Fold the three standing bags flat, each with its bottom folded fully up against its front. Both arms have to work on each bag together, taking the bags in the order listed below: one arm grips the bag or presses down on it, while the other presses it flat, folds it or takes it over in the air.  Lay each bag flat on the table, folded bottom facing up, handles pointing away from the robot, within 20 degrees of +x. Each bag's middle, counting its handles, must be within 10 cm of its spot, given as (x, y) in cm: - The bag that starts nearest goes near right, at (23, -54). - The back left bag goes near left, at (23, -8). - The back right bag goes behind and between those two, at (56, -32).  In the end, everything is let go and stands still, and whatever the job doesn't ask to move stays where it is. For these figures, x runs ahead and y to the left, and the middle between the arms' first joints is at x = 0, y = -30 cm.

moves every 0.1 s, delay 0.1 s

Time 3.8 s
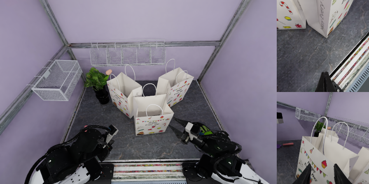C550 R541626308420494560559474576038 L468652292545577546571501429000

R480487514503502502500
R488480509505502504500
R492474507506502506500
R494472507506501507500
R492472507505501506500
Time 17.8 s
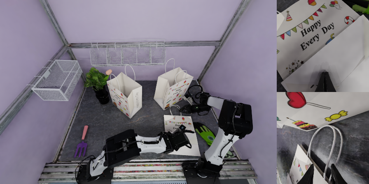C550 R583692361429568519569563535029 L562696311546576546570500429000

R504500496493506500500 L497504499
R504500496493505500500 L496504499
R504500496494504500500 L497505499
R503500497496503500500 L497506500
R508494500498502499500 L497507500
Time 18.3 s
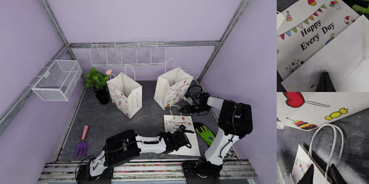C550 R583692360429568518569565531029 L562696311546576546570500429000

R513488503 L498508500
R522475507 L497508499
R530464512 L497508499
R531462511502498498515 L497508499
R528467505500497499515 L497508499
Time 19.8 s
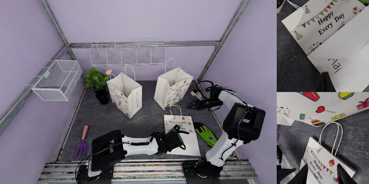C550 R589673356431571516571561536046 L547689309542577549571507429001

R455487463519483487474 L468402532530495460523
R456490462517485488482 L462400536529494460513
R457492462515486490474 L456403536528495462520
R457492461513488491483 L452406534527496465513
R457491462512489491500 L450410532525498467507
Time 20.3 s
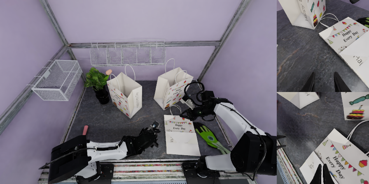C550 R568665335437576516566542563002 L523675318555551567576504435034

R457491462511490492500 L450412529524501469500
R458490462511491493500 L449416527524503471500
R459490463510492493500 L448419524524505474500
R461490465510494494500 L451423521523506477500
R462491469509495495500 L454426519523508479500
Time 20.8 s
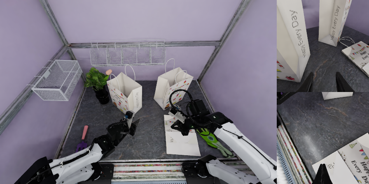C550 R548659313440579513553527581000 L494660332556526579582495443037

R464491471509496495500 L458429517523510482500
R463490472510497496500 L459431516524511484500
R461487470512495497500 L460428518525512484500
R458482469515494499500 L461425521526513485500
R462478476516493502500 L472420521527513486500
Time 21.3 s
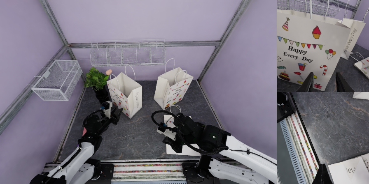C550 R534657294443582508539518591000 L471652344555511583583485447038

R464475483516493505500 L482414519530513489500
R473479495514496506500 L498417509530512493500
R480482501513497506500 L505427503527510496500
R484485506510499506500 L507438496524506498500
R485485509507500506500 L505446495521504500500
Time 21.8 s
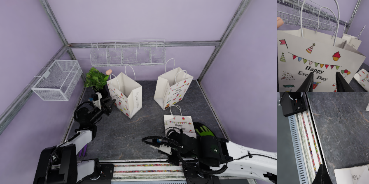C550 R526654281444582510524505597000 L461642355562494579575476439038

R486486509506501506500 L504452494519502501500
R486486508505500506500 L503455495518501501500
R486486508505500506500 L502456495518501501500
R486486508505500506500 L502456495518501501500
R487487506505500505500 L502460495516501502500
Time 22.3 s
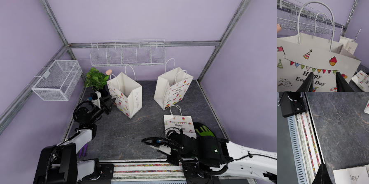C550 R525653282442581512524503597000 L461638355563489577574478436038

R491491505504500503500 L502470495513500502500
R495496503 L502481495509500501500
L501493498504500501500
hold
L500503501
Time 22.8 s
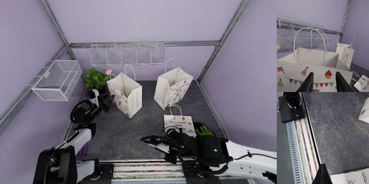C550 R522650284440578515524500597000 L462628354564480574574488434038

L500503501
L500503501
L500503501
L500503501
L500502501
L500502501
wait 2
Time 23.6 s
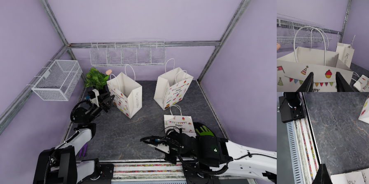C550 R522650284440578515524500597000 L462629354564481575574487434038

hold
hold
hold
L506497505
L512494510500499499500
L519492518
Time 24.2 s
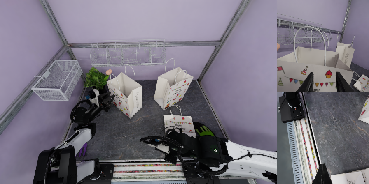C550 R522650284440578515524500597000 L462628354564481574573488433038

L520495523499497499500
L515499525498495499500
L507503520497494499500
L504503518497494499500
L503502516498495499500
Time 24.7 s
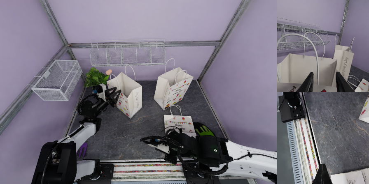C550 R522650284440578515524500597000 L471625360566480573572489432038

L505502516498496500500
L504503514498497500500
L503503512498497500500
L503503512498497499500
L504503511498497499500
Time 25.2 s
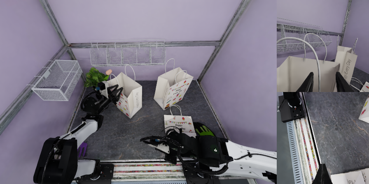C550 R522650284440578515524500597000 L473623364564480574574489433038

L504503511
L502504509
L500504508
L499505506
L499504505
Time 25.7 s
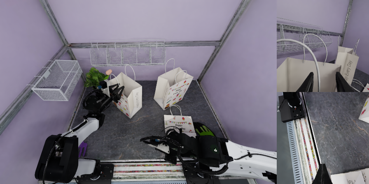C550 R522650284440578515524500597000 L475623366563480575574488434038

L499504504
L499504504
L499504504
L499502502
hold
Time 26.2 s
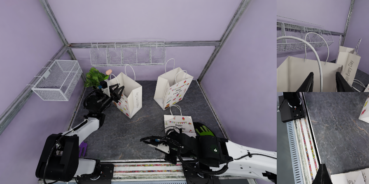C550 R522650284440578515524500597000 L475624367562481576575487435038

hold
hold
L500499499501501500463
L500499499501501500463
L501499499501501500483
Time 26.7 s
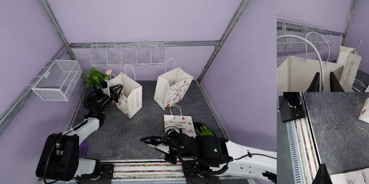C550 R522650284440578515524500597000 L474625368562481576575487436010

hold
hold
hold
L500487499
L500475499
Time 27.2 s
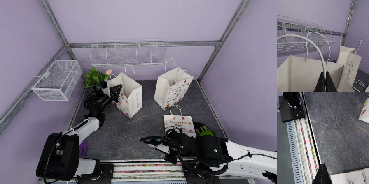C550 R522650284440578515524500597000 L474625368562481576575487436002

L500476499
L500482497
L500492496
L500499497
L500499497
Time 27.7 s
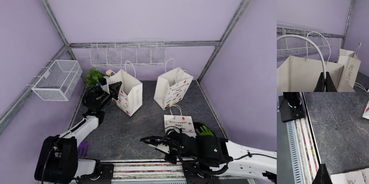C550 R522650284440578515524500597000 L475619368562480576575488435002

L500497497
L500496497
L500496497
L500497498
hold
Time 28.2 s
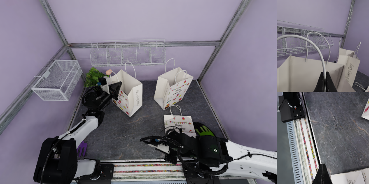C550 R522650284440578515524500597000 L475619368562481576575487435002

hold
hold
R500500500500501501500 L504496498498498502499
L508493497496497503499
R497501501500504502500 L515487494494493506499
R494501502501506503500 L518485494492490508499
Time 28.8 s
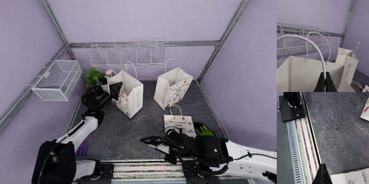C550 R522650283440578515524500597000 L477617366563483576575487435002

R488503503501508503500 L518491496487486511499
R484506505502509503500 L515499500483483512499
R476511507502511503500 L511510504478481514499
R470512508502512504500 L508519506475479516499
R462515508502513505500 L503527506472478518499
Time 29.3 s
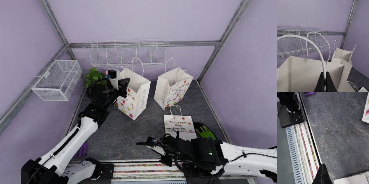C550 R518651283439577519529499596000 L488605361558494581580488442002

R457517508503514505500 L499532506470477519499
R451518507503514506500 L493543509468477519499
R447515506503515508500 L489553509466477519499
R443510505504515510500 L481561508465477518499
R440507504504515512500 L478562505465478516499
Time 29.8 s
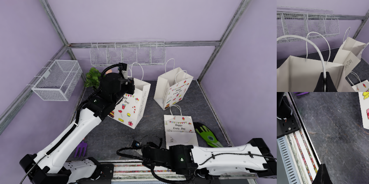C550 R500662282443577529541496591000 L492607362537530588593488464002

R442507504504515512500 L471564502465480515499
R445509504504515511500 L468565500466481513499
R451510505503515510500 L463571497466482512499
R455510505503514509500 L457575497466482511499
R463509507503514509500 L451580495465482510499
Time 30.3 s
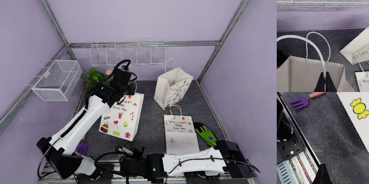C550 R480670281442572539553497585000 L485626362516565574599492487002

R468509509504514508500 L450582494466484508499
R478506510504512507500 L457575491470487505499
R484504512503511506500 L463569489473490503499
R491501512503509504500 L473559487478493503499
R494499511503507504500 L480550489482495502499
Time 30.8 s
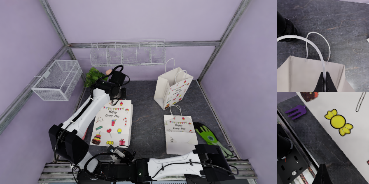C550 R470674281443568547562498579000 L469647362500585552600496506002

R497499509502506503500 L488536490487497502499
R499501508502504502500 L492527492490498502499
R500502507502504501500 L494521493492498502499
R500502507502503501500 L493521493492498502499
R500503507502503500500 L493521493492498503499
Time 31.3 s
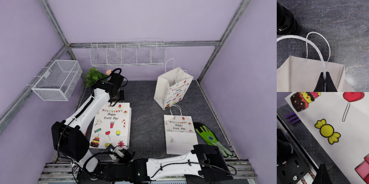C550 R468673282442565549565500576000 L465654360499590544600497509002

R500503506502503500500 L493521494492498503499
R501503503 L494519494493498503499
R500501502 L495512495495499502499
L497504497
L498499499
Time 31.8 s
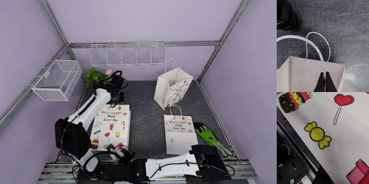C550 R469674283444564552566498575000 L464659359497592538599499510002

hold
hold
R500490503499500499500 L499504501
R499480505 L499509501
R499479509498500498500 L499515502
R501483514498500497500 L499519502499500500499
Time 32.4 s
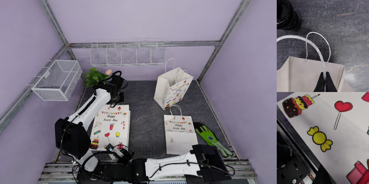C550 R467672283443565551566499575000 L464661359497592538599499511002

R504490517498500496500 L499522502
R505494519498500496500 L498524501
R503497518498500497500 L498527499498501500499
R502499518498500497500 L498528497497501501499
R501503519499500496500 L498528496497501501499
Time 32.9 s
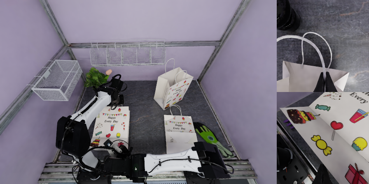C550 R466669286444567549566500575000 L462668360496592539599499512002

R501506518499499495500 L497527495497501500499
R501509519498499494500 L496524495497501500499
R501511519498498494500 L496520496
R502513520497498493500 L498518497
R502516520497497493500 L499518496498502499499
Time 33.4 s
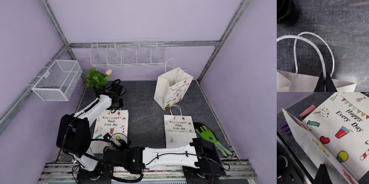C550 R465668293445568549567501574000 L460677359495593536599500513002

R501519518497497493500 L499517497
R501521516497496493500 L498517498
R500523514496496494500 L498517498499502500499
R500524514496496494500 L499517498
R499524514496497495500 L500516499
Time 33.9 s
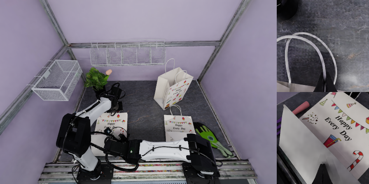C550 R464673301449571548568500574000 L458683356495594534599500515002

R499523513497497495500 L499516500499502499499
R498523512497496496500 L499516501
R498523511496496497500 L500517502
R499524510496496497500 L502517502
R499525509496496497500 L503516503500503500499
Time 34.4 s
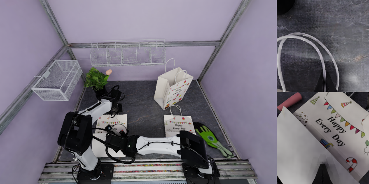C550 R464682307452575546568498574000 L457690355495595532599501515002

R499522505496496497500 L503514505
R499519501496496497500 L503513505
R499516499497497498500 L503512504
R499515498497497499500 L502512503
R500516499498497499500 L502510504
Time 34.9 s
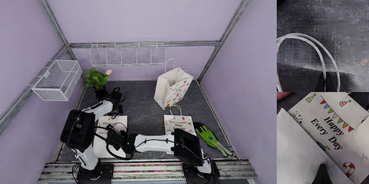C550 R464688310454577544567498574000 L457695356495595531599501515002

R500518499498497499500 L502509505
R502518499498497499500 L502507507502502500499
R503519498497497498500 L502505507503502500499
R505518497497497498500 L502503508503502500499
R505517496497497497500 L502501508503502500499
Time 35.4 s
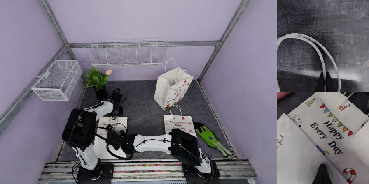C550 R462690311453576544567499574000 L457698355495596529599501514002

R506516496497497497500 L501501508503502500499
R506515496497497497500 L501501508503502500499
R507515495497497496500 L502500508503502500499
R507515495497497496500 L501500507503502501499
R507515495497497496500 L501499507503501501499
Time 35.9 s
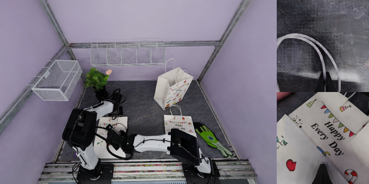C550 R462691311452576544567499574000 L458699355496596529599500514002

R507513496497497497500 L500498506503501501499
R507513496497497496500 L500497505503501500499
R507512496498498496500 L500497504
R508512495497498495500 L500496504
R508511495498499496500 L500496504
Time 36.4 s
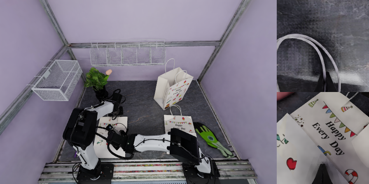C550 R462691311451575544566500575000 L458700356496595530599501512002

R508511495498499496500 L500495503
R508511495497499495500 L501495503
R508511495497499495500 L501496503
R508511495497499495500 L501496503
R508511495497499495500 L501496503
R508511495497499495500 L501496503
R508510495498499495500 L501496503
R508510495498499495500 L501496502
R508510495498499495500 L501496502
R507510495498500495500 L501496502
R507510495498500495500 L501496502
R507510495498500495500 L501496502
R507509496498500496500 L501497502
R507509497498500496500 L501497502
R507509497498500495500 L500497502
R507509496498499496500 L500497502
R507509495498499496500 L500497502
R507509495498499496500 L501497502
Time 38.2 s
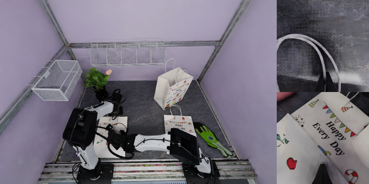C550 R461691312450575544566500575000 L457699356496595531599501512002

R507510495498500495500 L500498501
R507510495498500495500 L500499501
R507510496498500495500
R508510497498500495500 L500500501500500500529
R508510497498500495500 L500500501500500500529
R507510496498499496500 L501500501500499500520
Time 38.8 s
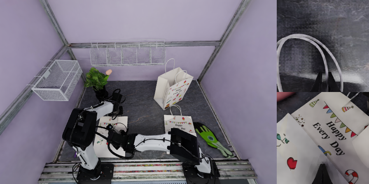C550 R462691312451575544566500575000 L457699356495595531599502510019

R504510496498499497500 L502500500500497498500
R504510496498499497500 L502500500500497498500
R504510495498499497500 L502500500500497498500
R504511495498499497500 L502500500500497498500
R504512495498499497500 L502500500500497498500
R504513496498499497500 L501493500500497498500
R504514495498499497500 L502485500
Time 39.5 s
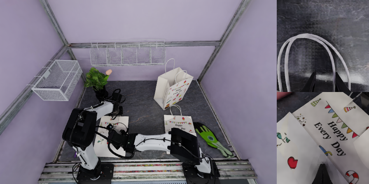C550 R462691312451576544566500575000 L457699356495595531599502510029

R504513495498499497500 L502468499500498499505
R504514495498499497500 L502453498500498499505
R504517496498499497500 L502447498501499499514
R505521495497499495500 L502449498501501499512
R503504498499500496500 L500468489496504501511
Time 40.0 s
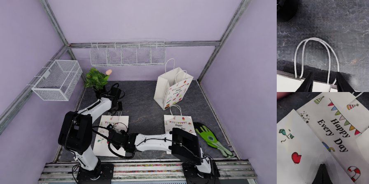C550 R463692311452577541565500576000 L458682361496592539599497517042

R497480501 L496500473486506505506
R497457501 L494523467480507507500
R497433502 L494526468480508507500
R498428506508502507500 L499522471485511507500
R495422512515503515500 L502519471488515506500
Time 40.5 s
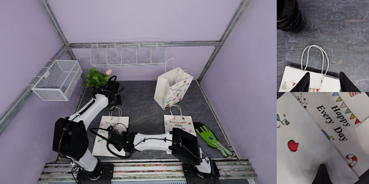C550 R468693308462585536564496577000 L458670362497590544598494520050

R506415523523504523500 L506515465491519506500
R516410532529504528500 L509512460493523506500
R526406541532505531514 L510511458494525507484
R527400549534505534513 L511512460495525507484
R529398557533506535522 L509515461494524508474
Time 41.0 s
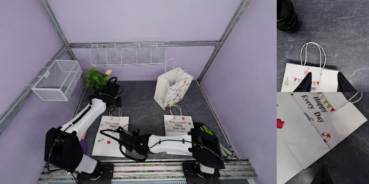C550 R486686310460579546562486578007 L461664356503587550599492508039

R532399558533506535513 L508517461494522508482
R535402556531505533520 L507517462493521508474
R538404553531505532513 L507518463493520508482
R540405550530503530507 L506518464493520508495
R542406548530502529500 L506520464492519509500
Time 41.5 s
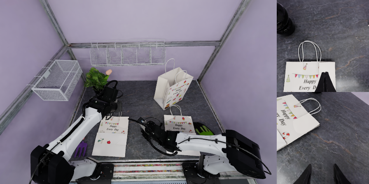C550 R511675325452561563568480571037 L465658348510582556599492493000

R544407546530501528500 L505521465492519509500
R546408545530501526500 L505522465492518509500
R547410543531500524500 L504524464491518510500
R548410541532499523500 L504524464491518510500
R550411539533498521500 L503524465491518511500
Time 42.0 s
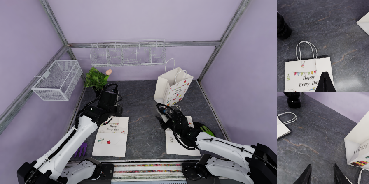C550 R537665341449544574575482563037 L469652342517577561598492482000

R551410537534497519500 L502526465491517511500
R551408536536496517500 L502526466491517511500
R551407534538496515500 L503527466491517512500
R551410534539496512500 L503527468491517512500
R552409534540496510500 L503528468491518512500
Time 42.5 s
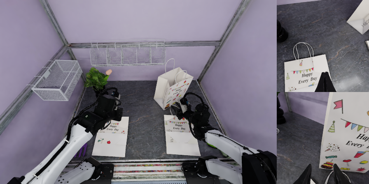C550 R564657355448525581582489556037 L471647335524573564596493472000

R550402535543498509500 L501529470492518512500
R549396534546499507500 L501529471493518512500
R536400526546500505500 L501531475493518512500
R527406517544501503500 L501532478493517512500
R514413508540501501500 L500535482492515513500
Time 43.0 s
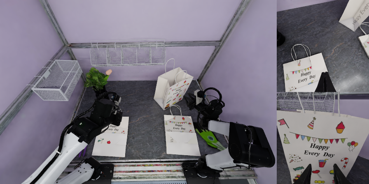C550 R584650369448504585585492552037 L473644330530570565593494463000

R508418503537502500500 L500536485491514512500
R506425499532503498500 L500535487491513512500
R506432497528504498500 L500534488491512512500
R506437496525504497500 L499533488491511512500
R506440496524504497500 L499533488491510511500
